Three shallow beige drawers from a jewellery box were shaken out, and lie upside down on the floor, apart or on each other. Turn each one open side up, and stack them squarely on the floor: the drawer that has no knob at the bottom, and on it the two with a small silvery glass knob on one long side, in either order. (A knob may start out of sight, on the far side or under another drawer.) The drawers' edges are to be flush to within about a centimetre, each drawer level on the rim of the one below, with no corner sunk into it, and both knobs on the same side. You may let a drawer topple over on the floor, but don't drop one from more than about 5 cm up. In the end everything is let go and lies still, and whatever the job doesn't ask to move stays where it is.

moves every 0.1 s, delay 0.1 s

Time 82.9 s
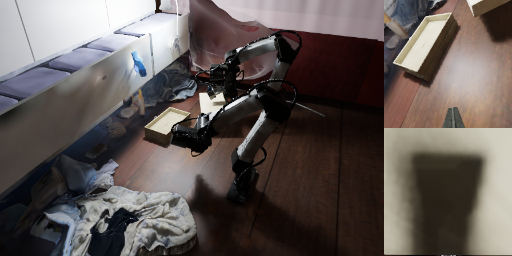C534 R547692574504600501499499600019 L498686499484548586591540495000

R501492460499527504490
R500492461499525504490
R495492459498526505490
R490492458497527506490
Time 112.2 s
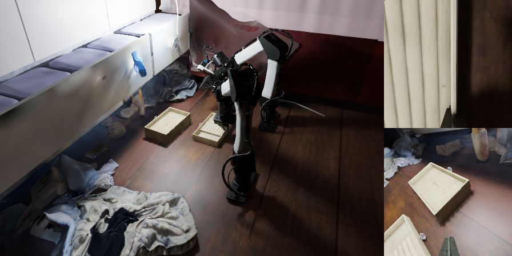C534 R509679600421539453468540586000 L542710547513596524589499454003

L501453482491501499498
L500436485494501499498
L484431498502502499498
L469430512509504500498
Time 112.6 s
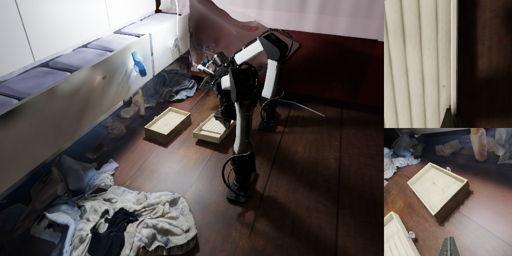C534 R509679600421539453468539586000 L543699542516598511589491455003

L455449515511504501498
L450466514510505502498
L455482511508506502498
L456490512506507502498
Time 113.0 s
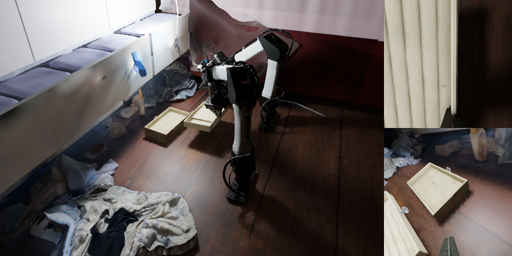C534 R509679600421539453468539586000 L529688544517597518589493456003

L454491514506507502498
L454490514506507502498
L453489514506506503498
L453489512506506503498
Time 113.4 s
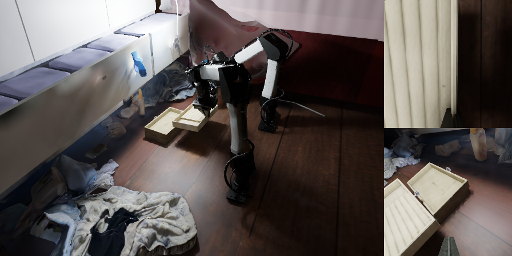C534 R509679600421539453468539586000 L517688545518597517589491455003

L455490511506506503498
L453490511505506503498
L452490511505506503498
L456491511505506503498
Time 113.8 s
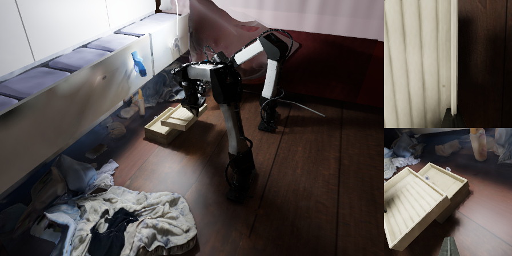C534 R509679600421539453468539586000 L503688547518597518588492454003

L460493511506505504498
L466494511506505504498
L469494512507504505498
L472493512507504505498
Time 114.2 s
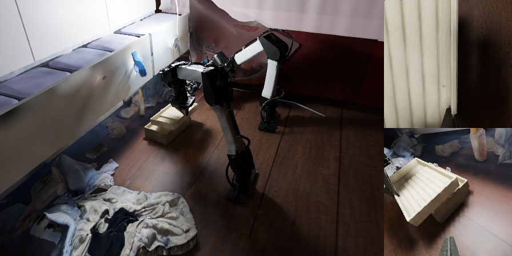C534 R509679600421539453468539586000 L491689549518597519588493452003

L475493511507504505498
L480492510506503504498
L486495508505503504498
L490498507505502503498
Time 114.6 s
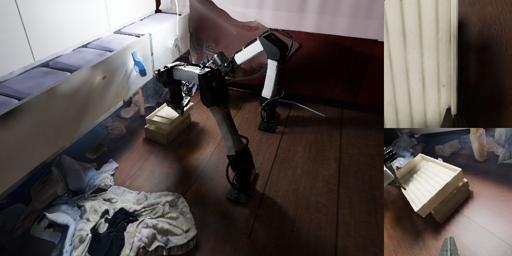C534 R509679600421539453468539586000 L487689550517596520587495451003

L491500506504502503498
L491503506504502503498
L492506505504502503498
L491508505504502503498
L490505507505502504498
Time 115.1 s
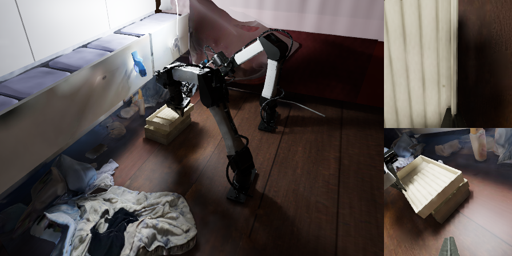C534 R509679600421539453468539586000 L488692549519597518587492451003

L488499510506502505498
L487497510506502505498
L488496510506502505498
L488497510506502505498
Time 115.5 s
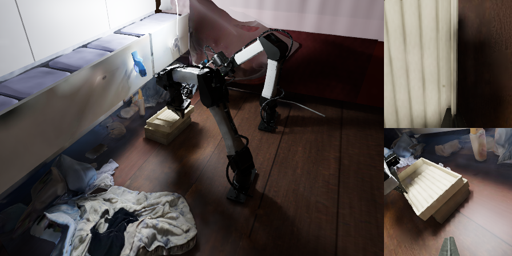C534 R509679600421539453469539586000 L488692549518597518587493451003

L488497510506502505498
L488496510506502505498
L488496510506502505498
L488496510506502505498
L488496510506502505498
L488497510506502505498
L489497509506502504498
L491497506504501503498
L493497504503501503498
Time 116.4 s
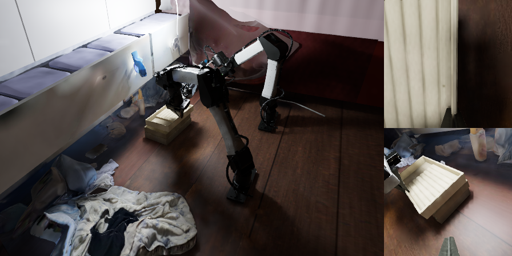C534 R509679600421539453469539586000 L487692550517596521587496450003

L494497504503500502498
L494497504503500502498
L494497504503500502498
L495497503503500502498
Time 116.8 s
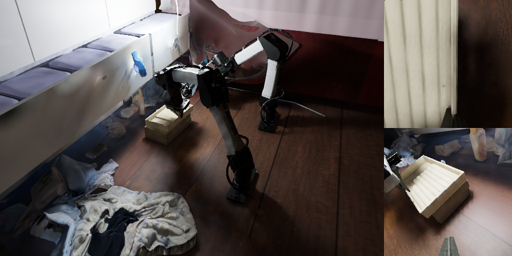C534 R509679600421539453469539586000 L486692551516596521587496450003

L495497503502500502498
L495497503
L495497503
L495497503503500502498
L495497503502500502498
L495497503502500502498
L495497503
L494500502503500502498
L493503501503499503498
L493506500502499503498
L493502500502499503498
L493500501503499504498
L494502500502499503498
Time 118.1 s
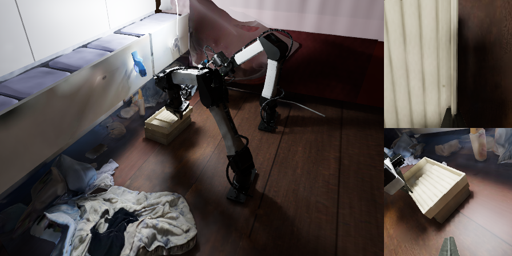C534 R509679600421539453469539586000 L486695551516596522587497450003

L495502499502499503498
L496500497
L496500497
L496500497
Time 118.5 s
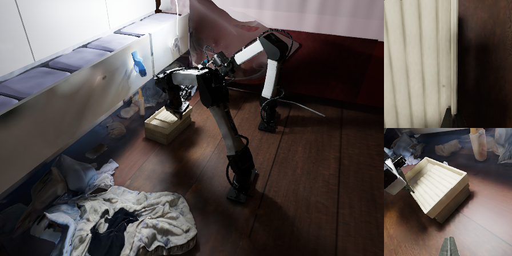C534 R509679600421539453469539586000 L485696551515596524587499450003

L497500497
L497500496
L497500496
L497500496
L497500496
L497500496
L497500496
L497500497
L496499497
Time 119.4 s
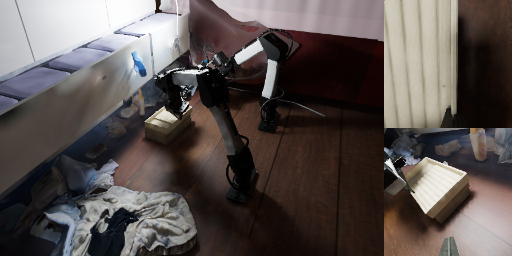C534 R509679600421539453469539586000 L485696551515596524587499450003

L496499497
L496499497
L498491499500500501498
L501482500500500500498
L500480500
L500479500
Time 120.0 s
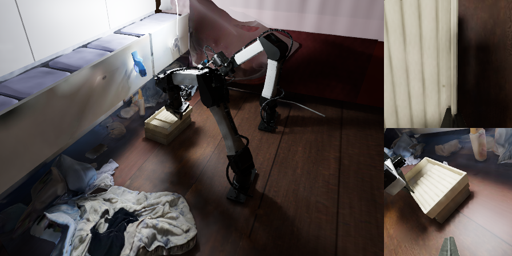C534 R509679600421539453469539586000 L486695551515596524587499450003

L499484501
L500488500
L498492500
L496494499500500501498
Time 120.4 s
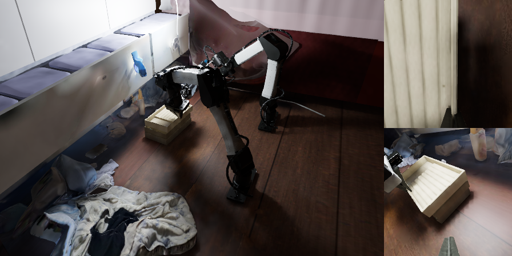C534 R509679600421539453469539586000 L486693551515596523587498450003

L495496499500499502498
L495497499
L495497499
L496497499
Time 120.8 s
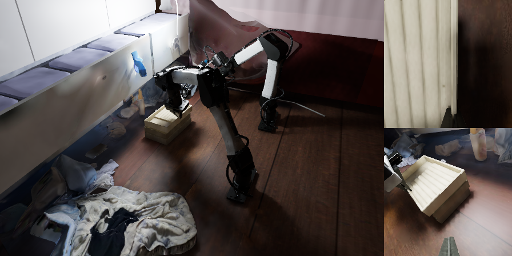C534 R509679600421539453469539586000 L485693550515596523587498451003

L496497500
L496497500
L497497500
L496497500
L496497500
L497497500
L497496500
L496497500
L496497500
L497497500
L497497500
L496500500
L496502500
L496504501
L495504501
L495504502
L495502502
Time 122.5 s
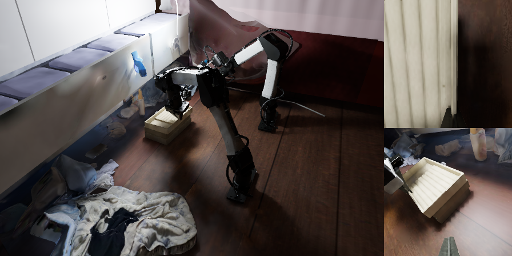C534 R509679600421539453469539586000 L485695550515596523587498451003

L496501502
L498500501
L498500500
L498500500
